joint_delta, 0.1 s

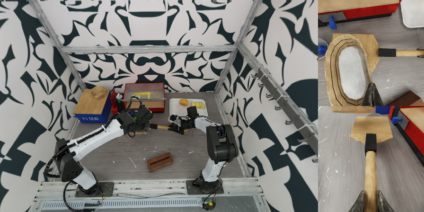R joints 6 101 56 -23 -56 -64, 333 -130 89, 12 84 -52, 99 -14 0, 19. L joints -50 94 86 -56 -19 -38, 293 38 191, 51 -11 -85, -16 -99 3, 2. Camera -120 -47 884, 63 -1 -78, -2 -100 0

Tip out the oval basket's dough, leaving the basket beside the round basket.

R500500500500500500481 L511491487610568574498
